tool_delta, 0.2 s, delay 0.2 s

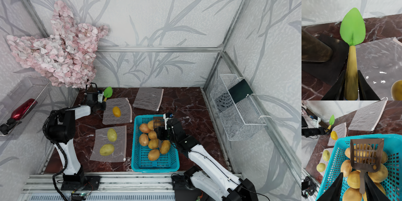R 58 736 372, -46 65 61, 88 42 22, 45. L -369 844 646, 4 71 70, 99 4 -10, 24. Camera 894, 0 78 63, 100 -1 0

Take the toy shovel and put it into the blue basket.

R559458473527490519501 L546552411474514476489
